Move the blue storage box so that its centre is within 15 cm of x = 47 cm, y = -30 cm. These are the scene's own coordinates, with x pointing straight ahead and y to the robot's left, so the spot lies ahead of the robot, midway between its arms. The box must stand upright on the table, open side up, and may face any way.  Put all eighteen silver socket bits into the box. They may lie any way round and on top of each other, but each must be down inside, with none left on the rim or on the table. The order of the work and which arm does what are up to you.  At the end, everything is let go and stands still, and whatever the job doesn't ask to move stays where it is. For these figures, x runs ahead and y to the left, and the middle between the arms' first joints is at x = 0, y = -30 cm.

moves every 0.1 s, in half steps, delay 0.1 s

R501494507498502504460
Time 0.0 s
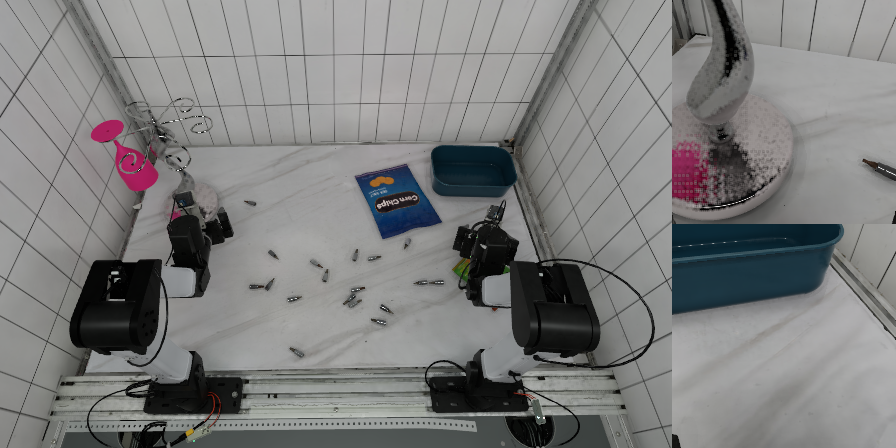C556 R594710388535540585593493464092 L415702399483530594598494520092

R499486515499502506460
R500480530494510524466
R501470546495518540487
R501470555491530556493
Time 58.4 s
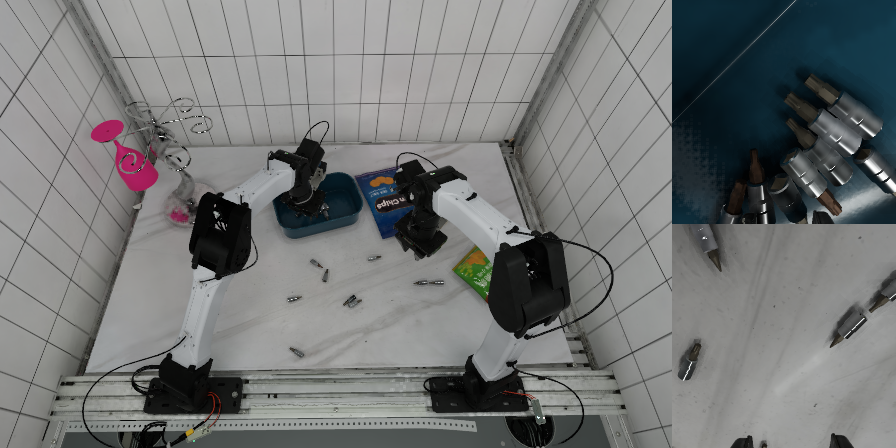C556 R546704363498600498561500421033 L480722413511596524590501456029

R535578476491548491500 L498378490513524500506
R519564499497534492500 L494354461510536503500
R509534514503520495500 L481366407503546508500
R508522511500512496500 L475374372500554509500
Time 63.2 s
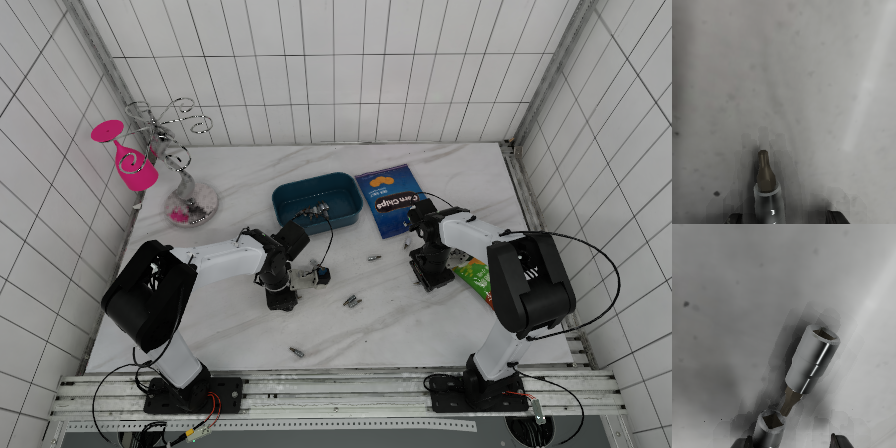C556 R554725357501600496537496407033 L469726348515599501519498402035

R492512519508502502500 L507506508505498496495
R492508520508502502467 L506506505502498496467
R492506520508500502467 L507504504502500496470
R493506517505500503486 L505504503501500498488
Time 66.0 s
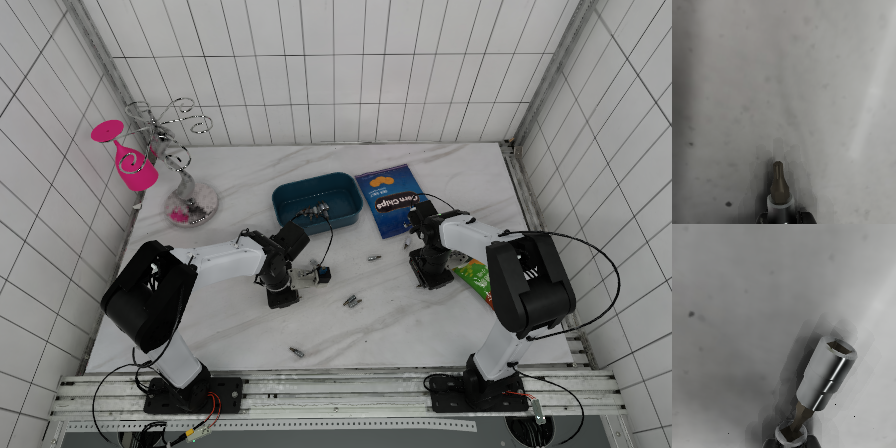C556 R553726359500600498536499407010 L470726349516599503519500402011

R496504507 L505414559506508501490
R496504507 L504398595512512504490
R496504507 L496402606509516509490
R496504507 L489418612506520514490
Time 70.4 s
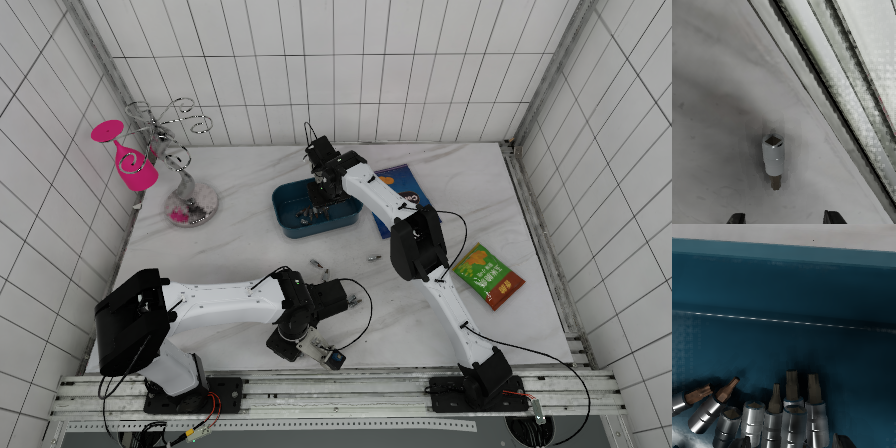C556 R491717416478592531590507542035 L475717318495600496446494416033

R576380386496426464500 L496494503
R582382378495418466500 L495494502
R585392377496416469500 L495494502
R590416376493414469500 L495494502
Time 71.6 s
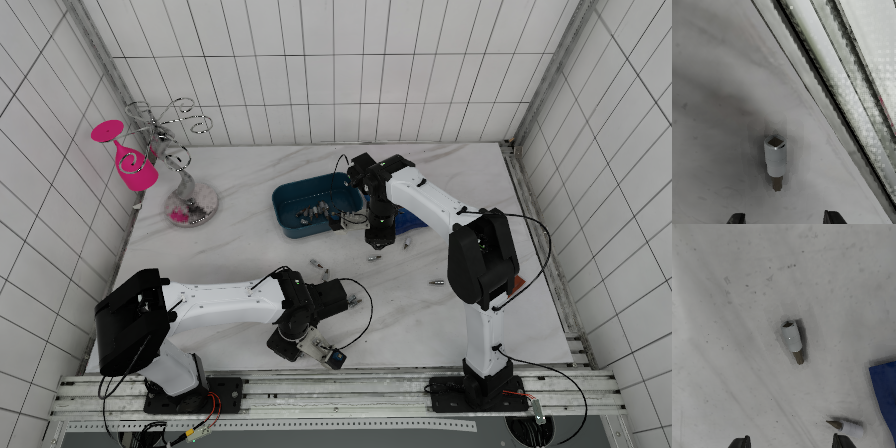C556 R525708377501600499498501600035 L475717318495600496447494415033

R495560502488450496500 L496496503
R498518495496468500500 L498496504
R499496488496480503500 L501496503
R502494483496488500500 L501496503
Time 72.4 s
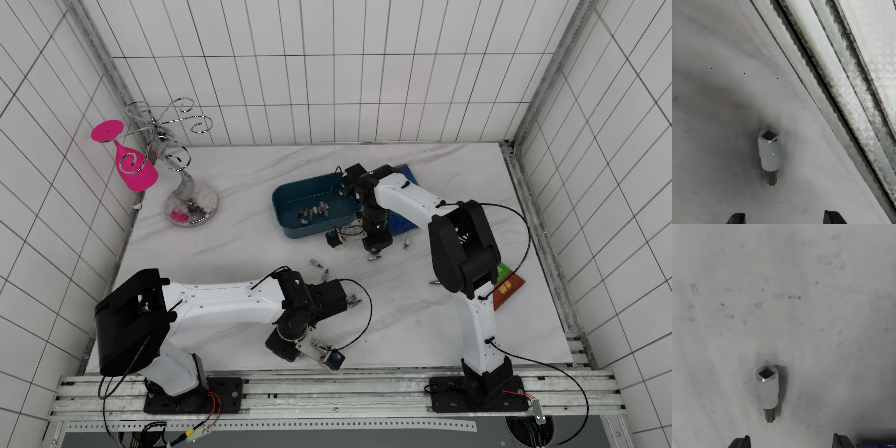C556 R524717380503600498479502598035 L474717318494600496447494415033

R504490480493494501500 L505496503
R504490480493496501500 L505496503
R504490480491496500500 L505496503
R504490480491496500500 L504496502
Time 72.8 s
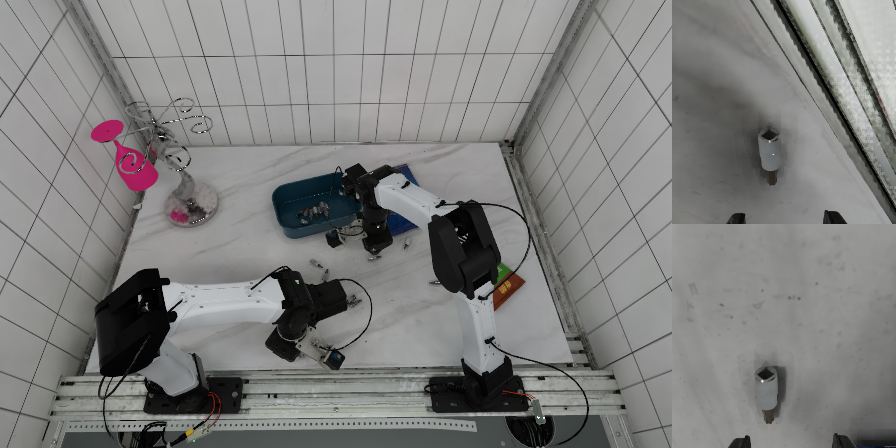C556 R524717380503600498478502598035 L474717318494600497447494415033

R505490478491496500500 L504498502
R505490478491496500500
R504490480491496500500
R506506476492500498500 L505516498503502495500
R505524473492504498500 L506532497502502492500
R505536473492508498500 L509544496504502488500
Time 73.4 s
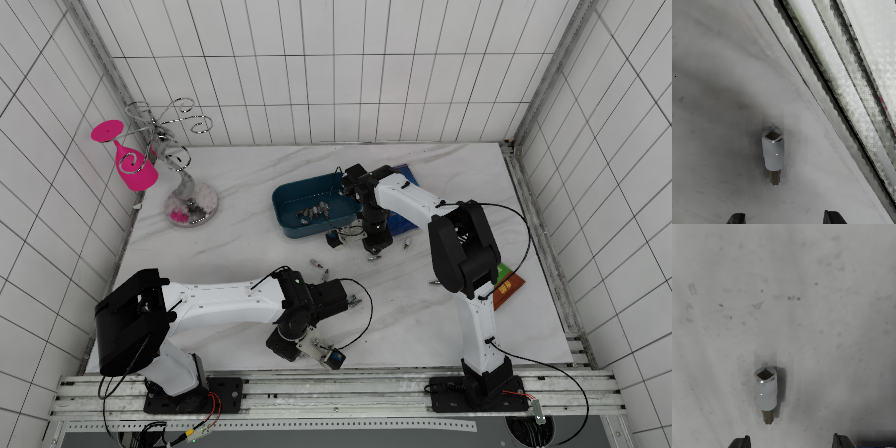C556 R524719379503600498478503598035 L475718318495600497447495416033

R502536479494510499500 L511550497504500488500
R500530487496508503500 L513542500505500487500
R500526487 L516538504505500487500
R501520485 L512530502504500488500
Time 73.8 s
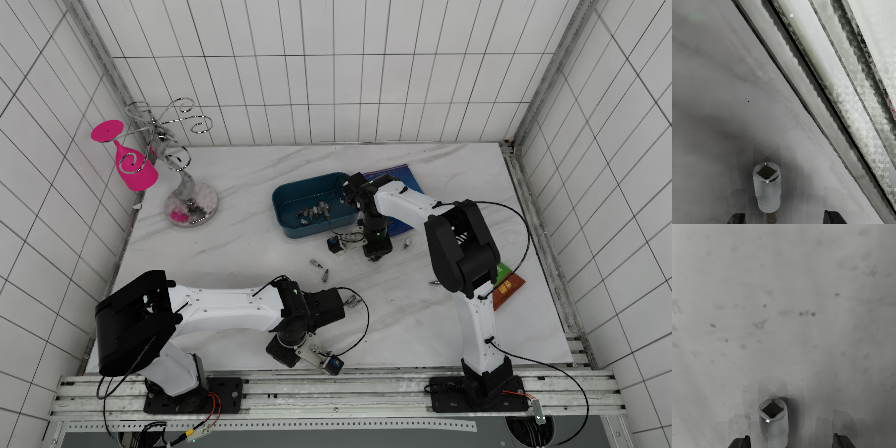C556 R525725378503600498482503598035 L475724317498600499446498416033

R499514484496500503500 L511526501503500490500
R499510484495500502495 L508520502502500492500
R500508482493500501495 L504518500
R499506481493500501467 L504512500502500496467
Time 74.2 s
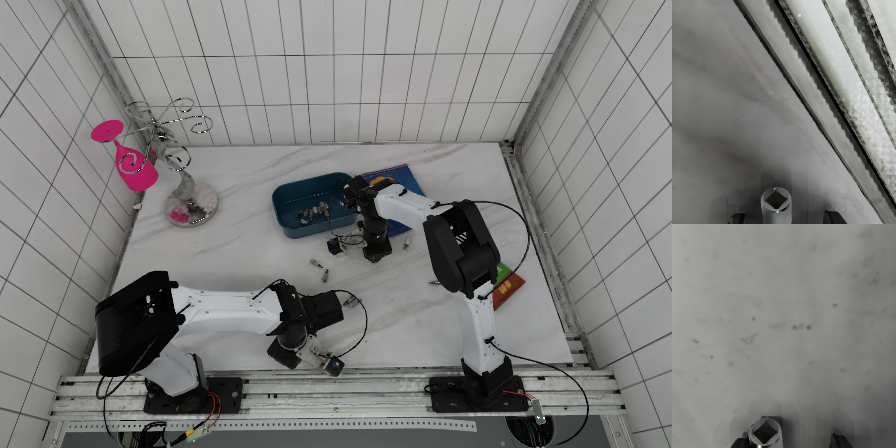C556 R524726379503600500483501598031 L476726318501600500446501416033

R500504479493500501470 L504510500502500496467
R500504479493500501487 L503508499501500498486
R500504478491498500491 L503508499501500498491
R502504479491500500491 L500508500501500498491
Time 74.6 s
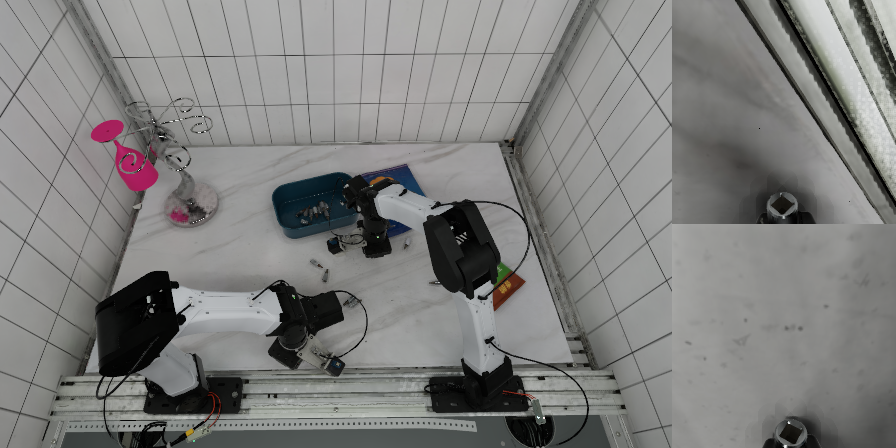C556 R524726379502600500483500599010 L476726318502600500446502416011

R502504479491500500491 L500508500501500498491
R502504479491500500491 L500508500
R500504478491498500491 L500508500
R500504478491498500491 L500508500
R502504479491498500491 L500508500
R502504479491500500491 L500508500
R502504479491500500491 L498508499
R502504479491500500491 L498508499
R502504479491500500491 L496508498
R502504479491500500491 L496508498
R501472485496504503491 L496508498
R499442488500510504491 L498508499
R494402495506528510491 L498508499
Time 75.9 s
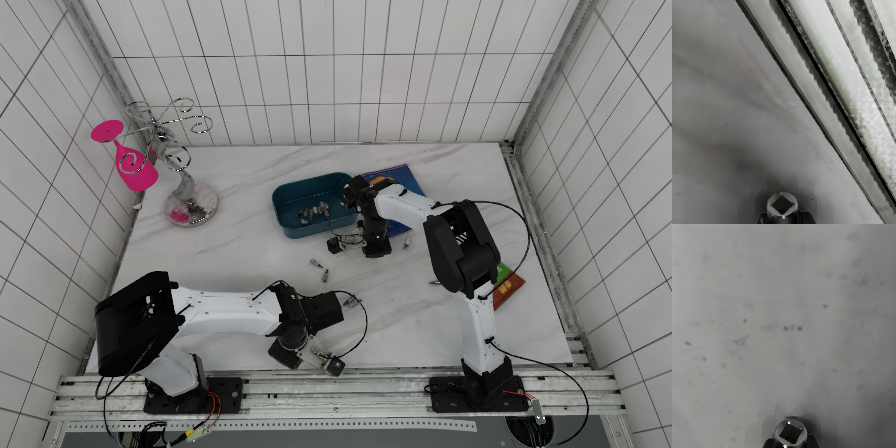C556 R524726378502600499485502599010 L476726318503600501446502416011

R487362507515542515491 L498508499
R468334540523558521491 L498508499
R452328561526568523491 L498508499
R434362583523572526491 L498508499
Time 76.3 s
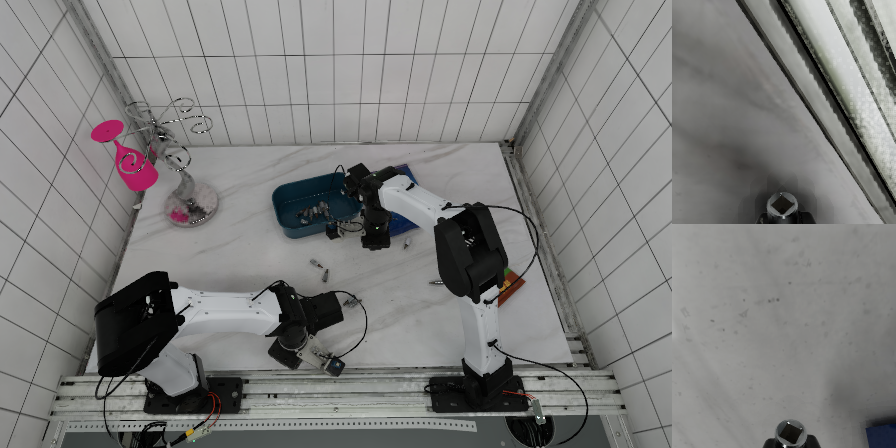C556 R521709383496600506508494599010 L476726318503600501446502416011

R425402591518576525491 L498508499
R416468603510576528491 L498508499
R414514608507576529491 L496508498
R418542608507576533491 L496508498
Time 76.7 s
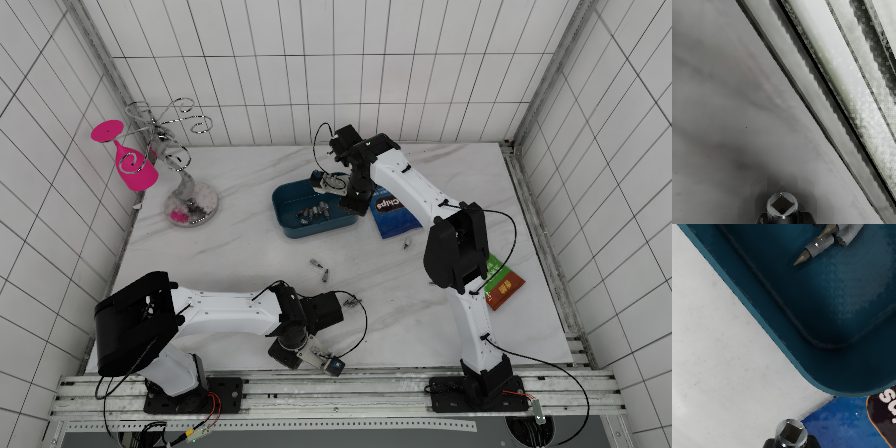C556 R507700399487597519544489589010 L476726318503600501446502416011

R419548611512576538491 L498508499
R426554601515572540491 L498508499
R431556597519568542491 L498508499
R447544576518552534491 L496508498
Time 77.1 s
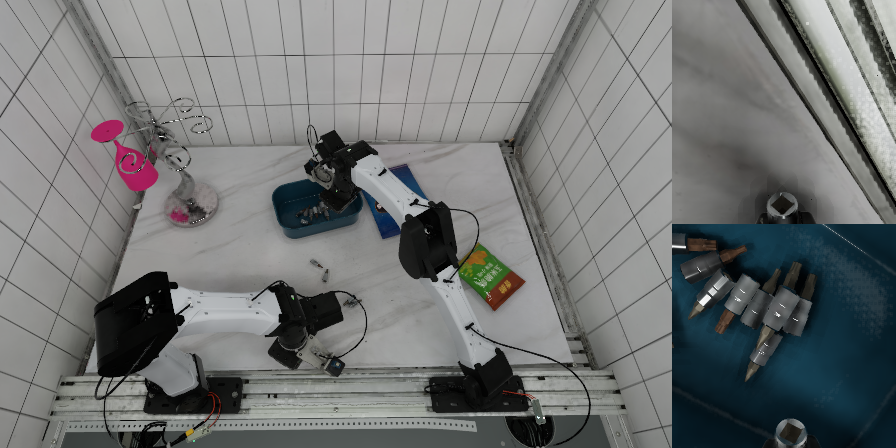C556 R498716412483596524573496568010 L476726318503600501446502416011

R457534561517538527491 L498508499
R467508546517524520515 L502484505501494498491
R473486538517514516515 L505458512503490495491
R481434528517504511524 L505428539504474493491
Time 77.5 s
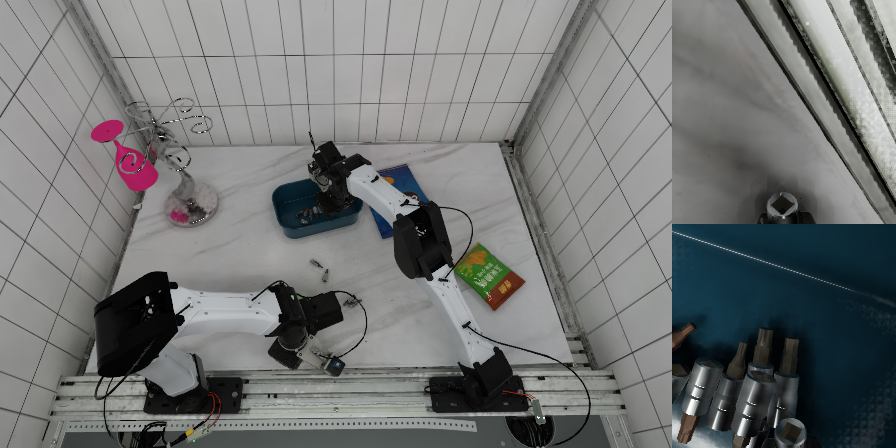C556 R495723416480594529583501555023 L476726318503600501447502415011

R489392521519496508512 L505398564506460492491
R519368494514484499507 L501390600508444493491
R548360469507474490500 L493400616506436497491
R583364433500462482500 L485416628503432499491
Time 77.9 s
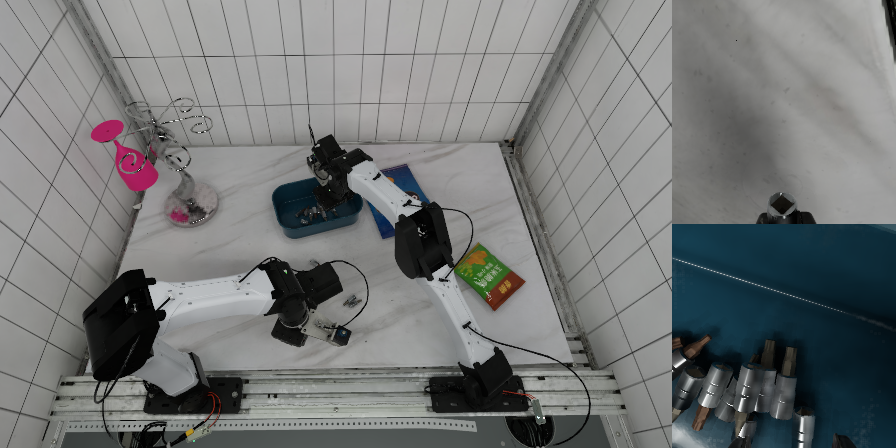C556 R496716414480594528581499559035 L479711332509599508470510405011

R606358418500456479500 L483430631501432498491
R625372408500452479500 L485444637501432498491
R630388408501448480500 L487448640503434495491
R628416402500444482500 L493456646502434492491
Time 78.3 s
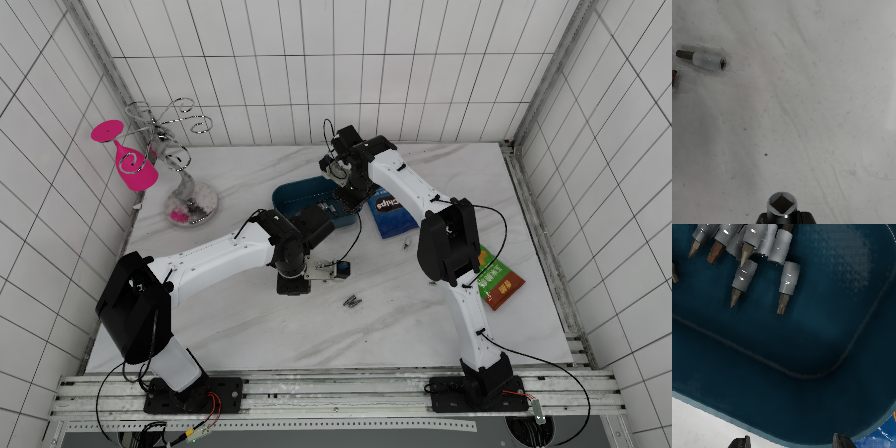C556 R514701399486597518568496574035 L478702355509599513507513401011

R625436403500442482500 L494464648502432488491
R624454402499442484500 L496476649502432488491
R622462406499440486500 L498484650501432485491
R621474408498440487500 L501498652502432483491
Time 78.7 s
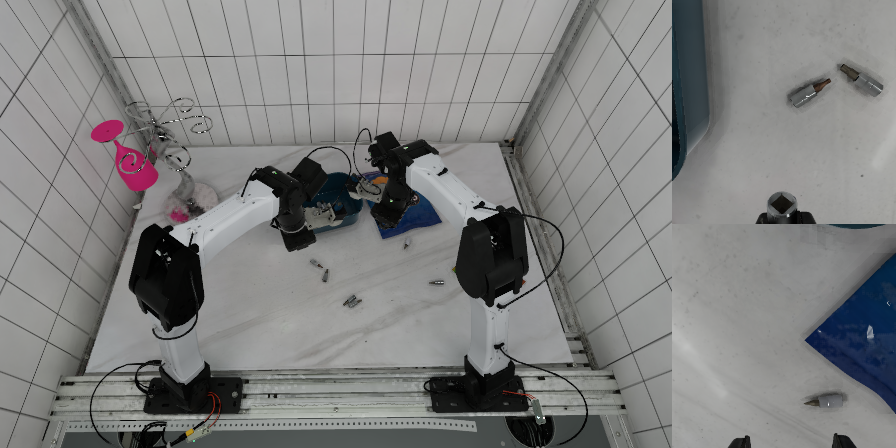C556 R535698382492599507547497588035 L478698380509598520541514410011

R620486409497440489500 L501510652501430480491
R617508410496438491500 L502532646500430478491
R613524415496438491500 L505550641501430476491
R593548431495438493500 L506578614500432475491
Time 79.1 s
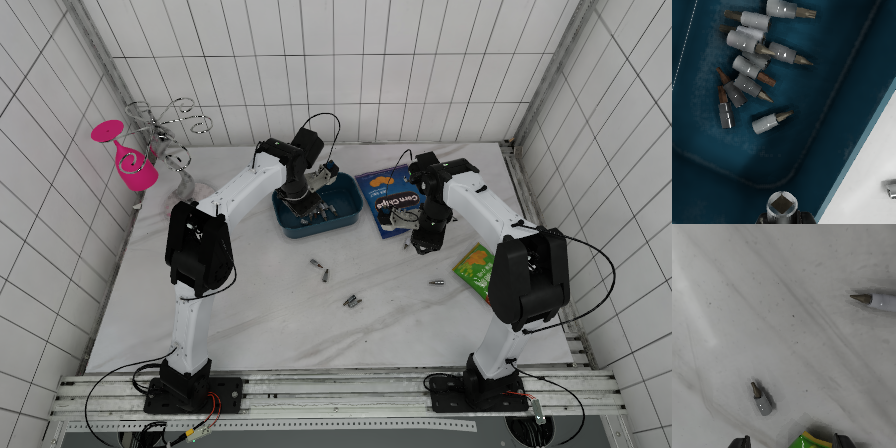C556 R555702364497600496525505597035 L478704404509596525570511430011

R575566451497440494500 L509596595501436476491
R547564484503450495500 L512588563502450479491
R525554509506460497500 L518572548506462480491
R510522528513472498500 L515536531506476485515
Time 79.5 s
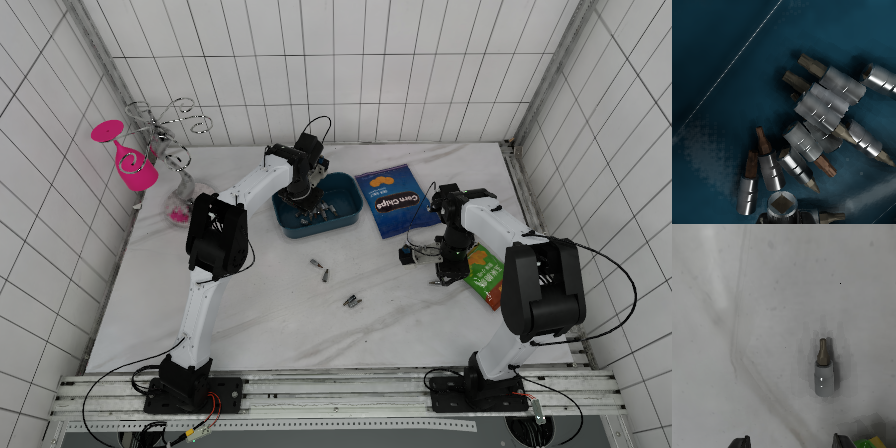C556 R565715355500599487503513599035 L479719413509596526587505451011

R507506531513482498500 L512512524506486489515
R507496522510490498500 L509464521507492490522
R507490517508494497500 L508428515509496491509
R507490513506494497500 L511394492506494492505
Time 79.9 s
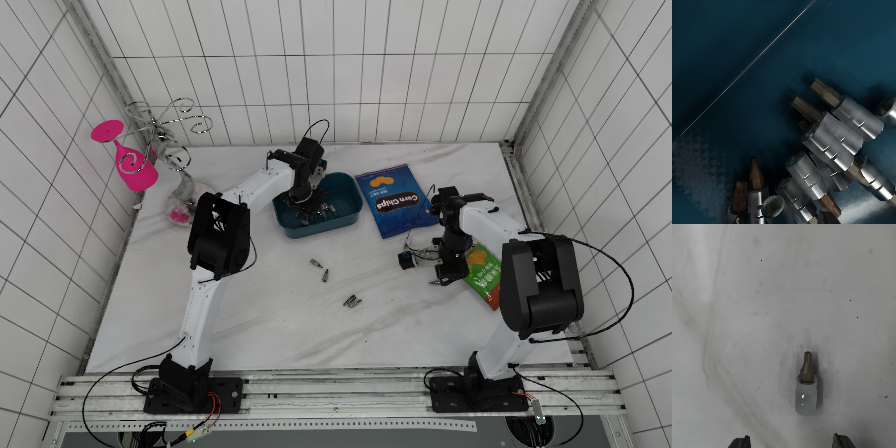C556 R565717357500599490498510599035 L480720414510595528590503456033

R506490510504496497500 L513368471503494495500
R507490508504496497500 L511374424494490499500
R507490508504496497500 L512382387489490503500
R507490508504496497500 L516408357486488506500
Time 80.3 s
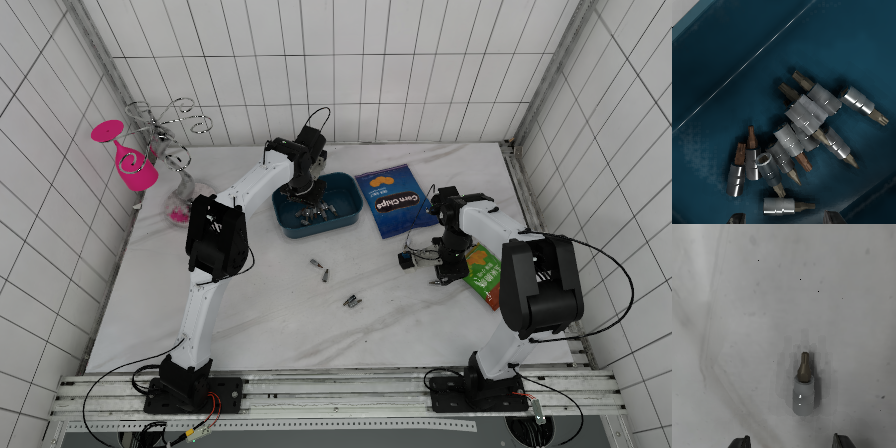C556 R565717357500599490498510599035 L483706408511596527591501459033

R507490508504496497500 L513436346485486508500
R507490508504496497500 L515470352486482509500
R506490510504496497500 L515490361489480508500
R504490509 L517512373494478508500
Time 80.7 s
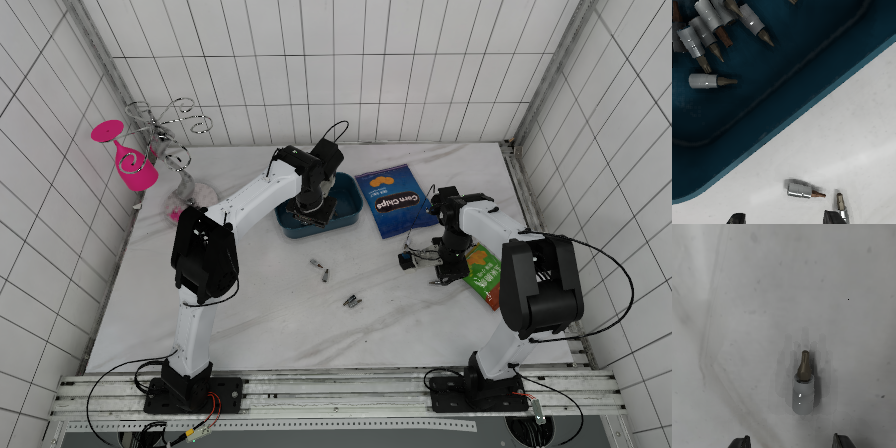C556 R565717357501600490496510599035 L488701382505598518592502462033

R504490509 L519528381495478504500
R503490508 L515556411496478507500
R503490508 L515578438496478507500
R501490507 L513562480503482504500
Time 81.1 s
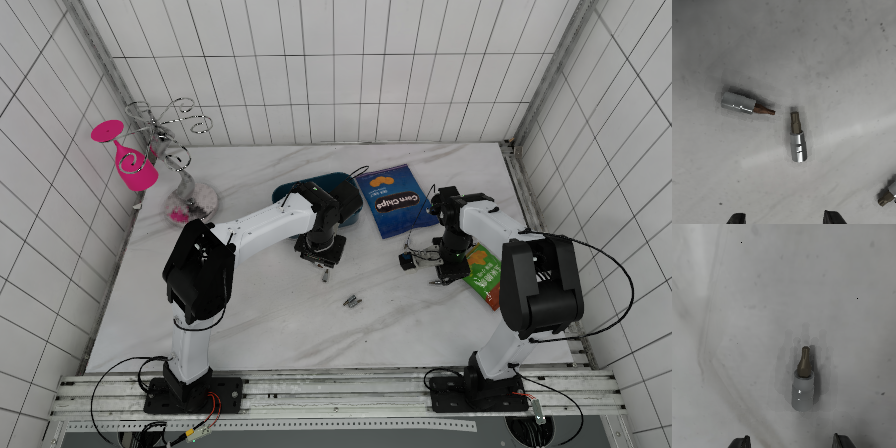C556 R565717357501600490496510599035 L491711361498599510594505467033

R501490507 L510544507507484499500
R501490507 L507522522508488497500
R501490507 L501512519507492499500
R501490507 L497506514504496502500
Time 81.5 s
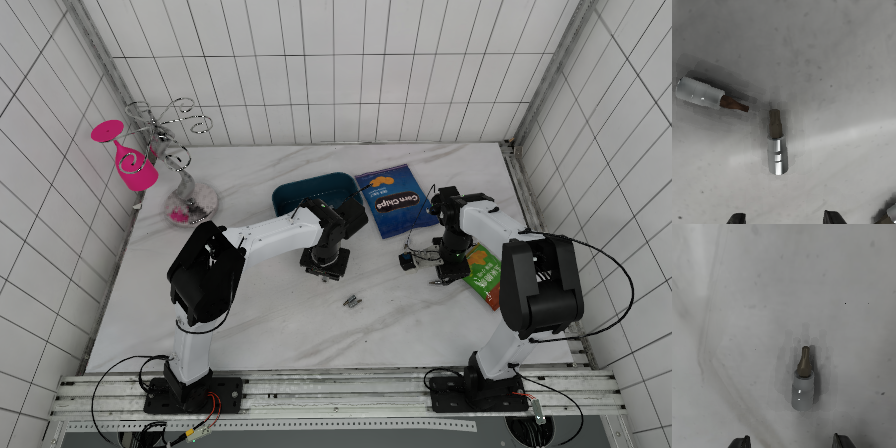C556 R565717358501600490496510599035 L493716361499599512596504473033

R501492507 L494506511
R501494503 L494506508
R502496501 L494506508
L494504508
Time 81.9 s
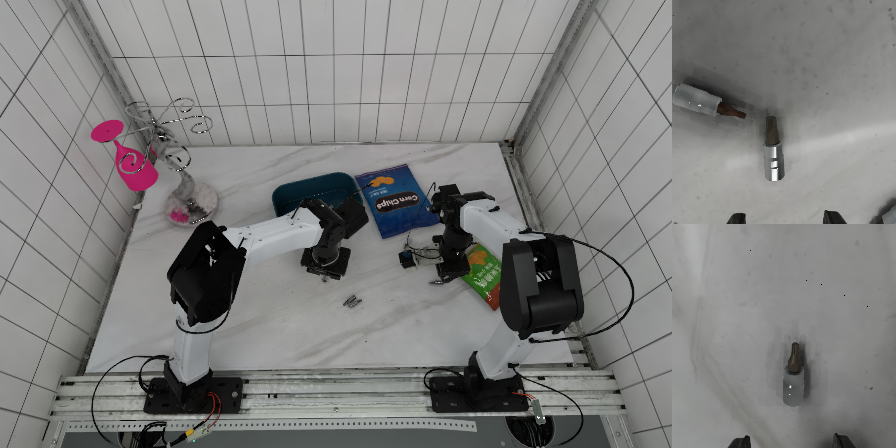C556 R565716359501600492496508600035 L493716361499599512596504473033

L494504508
L494504508
L494504508
L493504510
L494502508
L495498506
L496496507
L496496507
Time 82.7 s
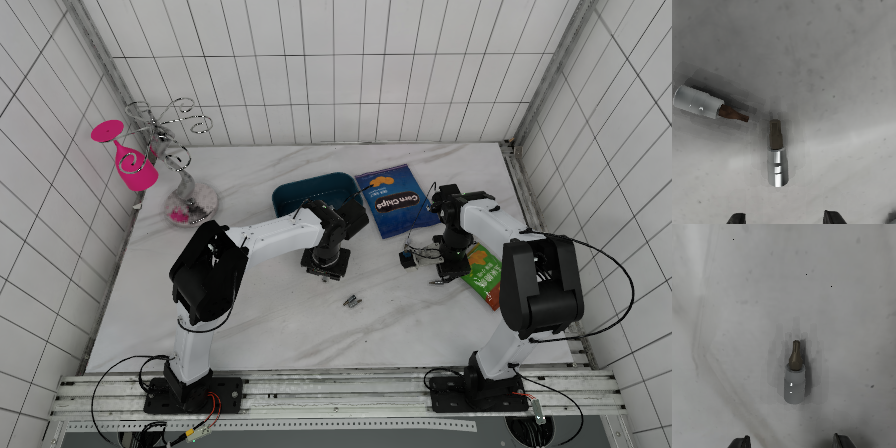C556 R566716358501600491496509600035 L492717361497599512596506474033

L496496507
L496496507
L496496507
L497496505
L498496504
L499496502
L501496503
L501496503
L501496503
hold
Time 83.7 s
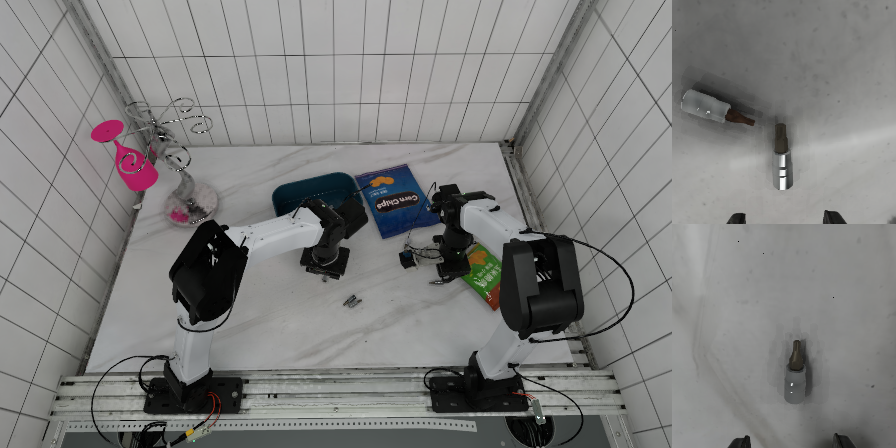C556 R566716358501600491496509600035 L492717362497599513596506474033

hold
hold
hold
hold
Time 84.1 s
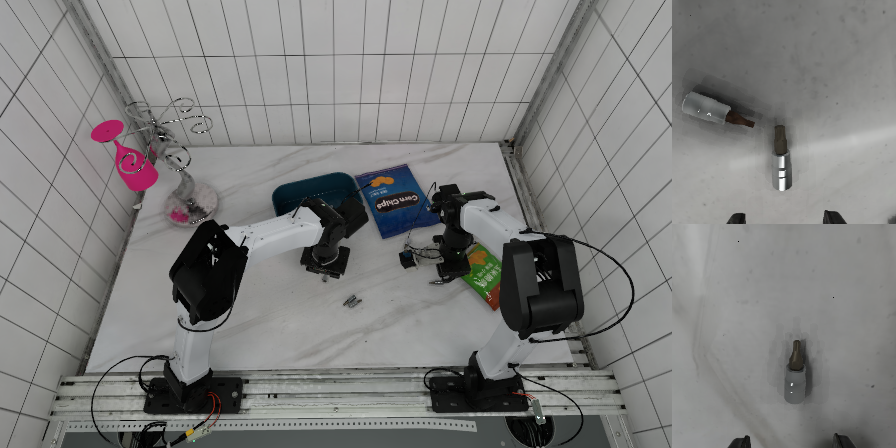C556 R566716358501600491496509600035 L492717362497599513596506474033

hold
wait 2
R499516497503500499500 L498516499501496498500
R498532495504500500500 L495534497504494497500
R498546495 L494546499505492496500
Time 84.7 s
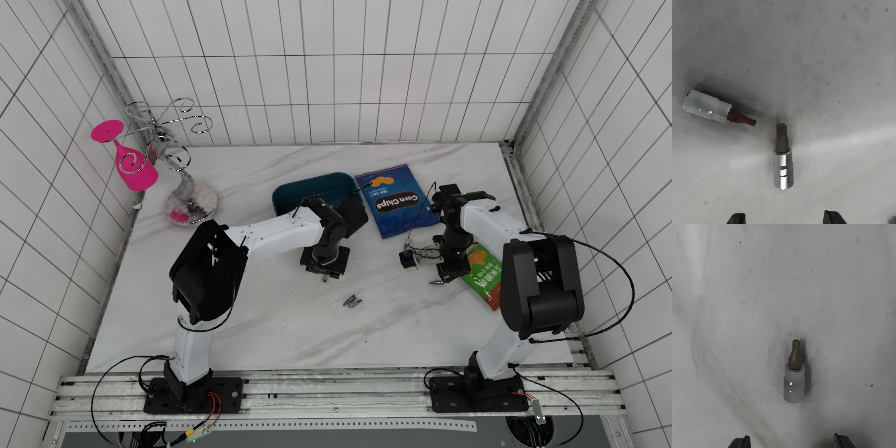C556 R566717358502600492496508600035 L492718362497599513597506475033

R498552495506500501500 L496552500505490496500
R496548503508500502500 L503538506508492493500
R495544504508500502500 L509532509509494491500
R496534507508500502500 L505528507506496492500
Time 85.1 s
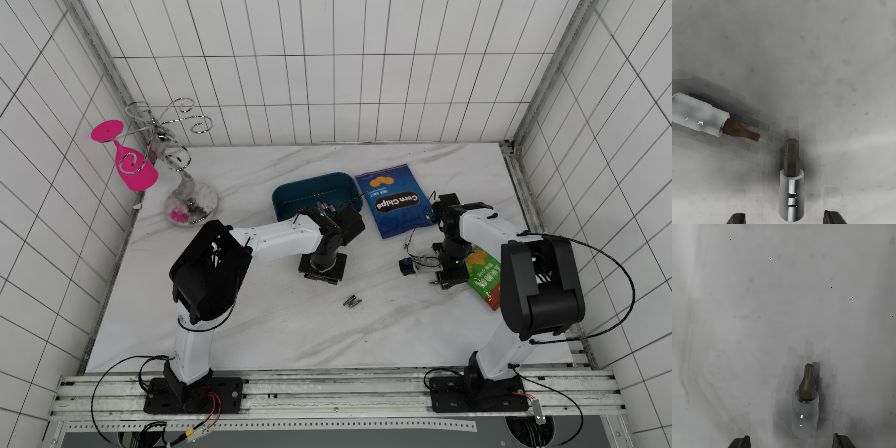C556 R566722357501600494496506600035 L491724362498599514597505478033

R495530504508500502500 L504524505505498494500
R497526501504500500495 L504518505505498496500
R496522498502500501495 L502516501
R497514501502500501467 L502512501502498496468
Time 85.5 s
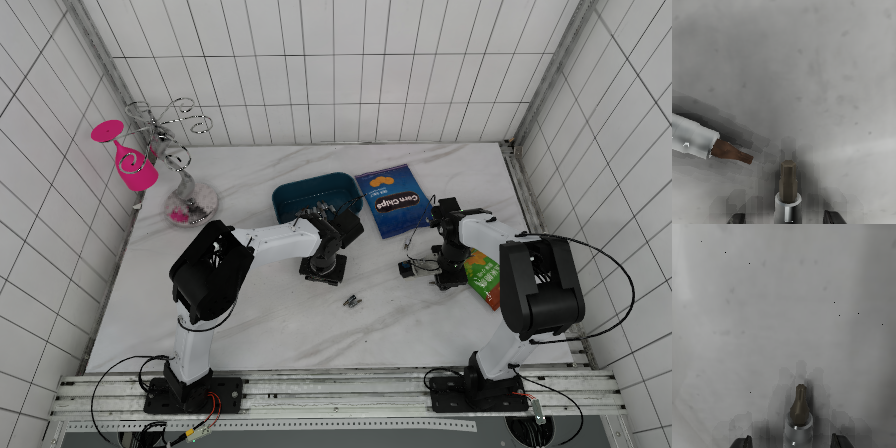C556 R566725358501600497496503600031 L491726363500599516597504478033

R497512501500502500470 L500510500501498498468
R496512498500502500487 L499510497501498498486
R497512496500500500491 L499510497500498500491
R497512496500500500491 L499510497500498500491
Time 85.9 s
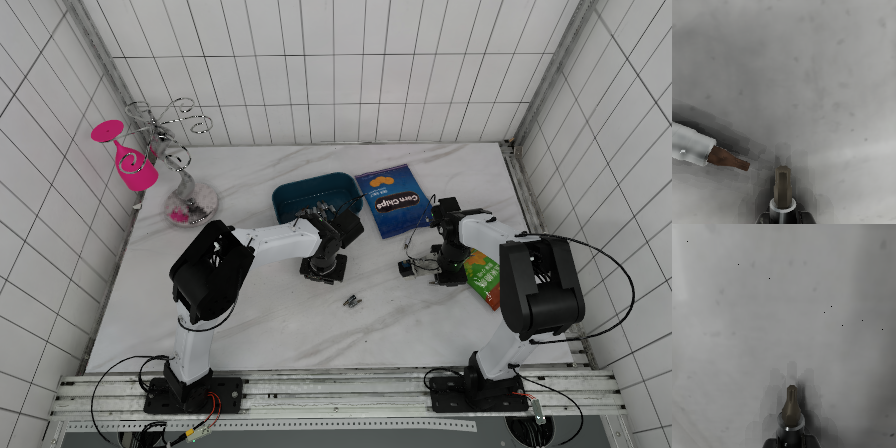C556 R566725359501600498496502600010 L492726363500599516598503478011

R497512496500500500491 L499510497500498500491
R497512496 L499510497
R497512496 L497510496
R497512496 L499510497
R498512495 L497508496
R498512495 L497508496
R500512496 L498510495
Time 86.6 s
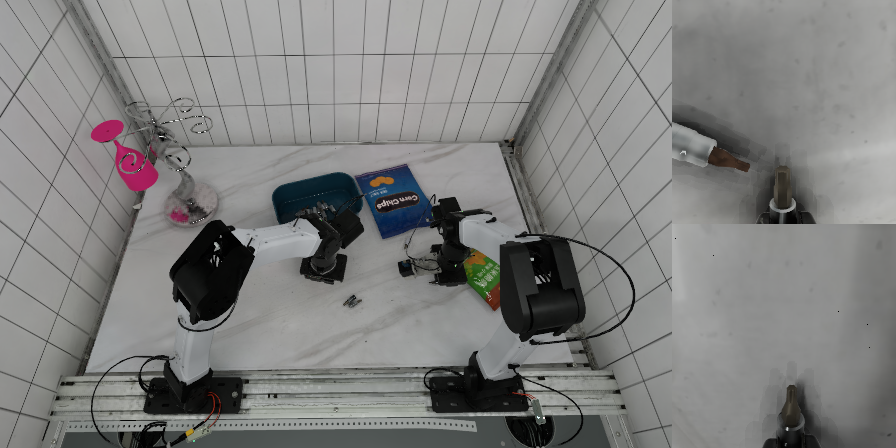C556 R566725359501600499496501600010 L492726363500599517598503479011

R500512496 L498510495
R500512496 L497508496
R498512495 L497508496
R498512495 L500482500501502498491
R500512496 L501454503503502495491
R500512496 L495418518505500494491
R500512496 L491382534509500491491
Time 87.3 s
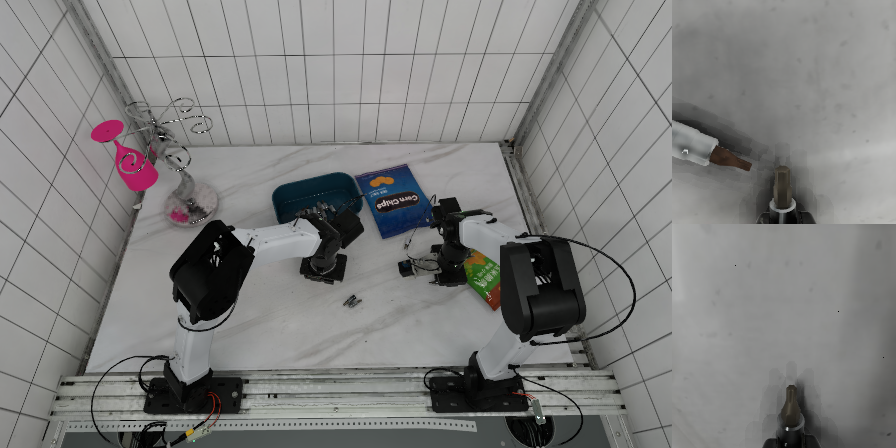C556 R566725359501600499496501600010 L491725363499599516598504479011

R500512496 L487360563510502489491
R500512496 L480358580510504489491
R500512496 L471378598506506492491
R500512496 L467402602503508495491
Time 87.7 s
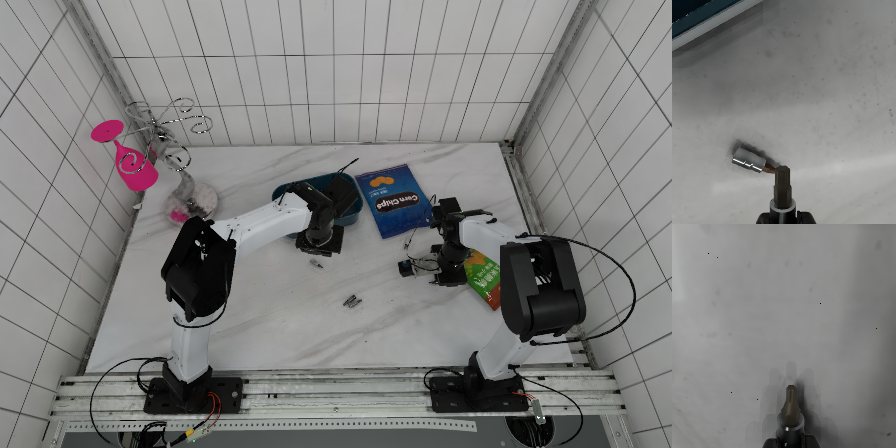C556 R566725359501600499496501600010 L490704379505597525599499483011

R498484499500504500491 L467448609499510497491
R495458504504508502491 L470484613496514498491
R487420511507518504491 L479530609497514496491
R478382516508526506491 L491558608502514492491
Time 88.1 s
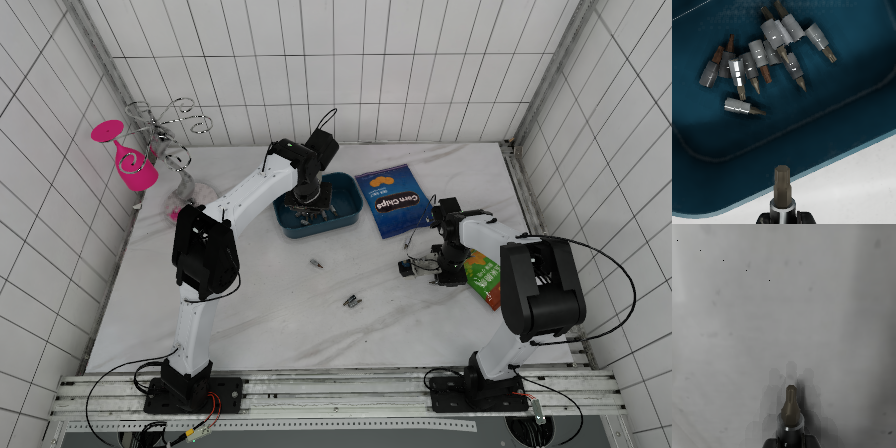C556 R566723359501600499499501600010 L483699401506596527599498484011

R456364531510534507491 L502590578503514490491
R442366533504542509491 L516604560507514488491
R421388538498546512491 L527588539507514486491
R411404544493550512491 L533570527509512487491
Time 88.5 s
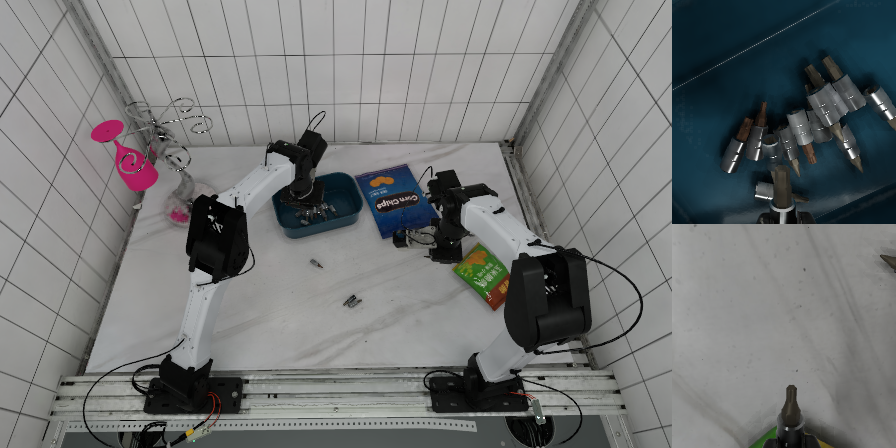C556 R557701369497599511514489598010 L480717410506597525598499481011

R400436553493552514491 L534534522509510487515
R393452561493554514491 L526506518508508489515
R388470567494554515491 L520456513513508489517
R385480577498554517491 L513422505515508490505
